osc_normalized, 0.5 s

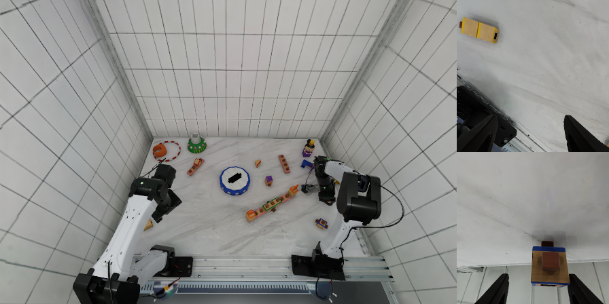R 289 -443 48, -20 -46 -86, 94 -35 -3, 56. L 169 301 189, 17 11 -98, 72 -69 4, 62. Camera -129 61 893, 65 0 -76, 0 -100 0

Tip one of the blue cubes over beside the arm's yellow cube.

[-0.012, -0.030, -0.053, -0.003, -0.003, -0.010, -0.21, 0.000, 0.000, 0.000, 0.000, 0.000, 0.000, -0.36]
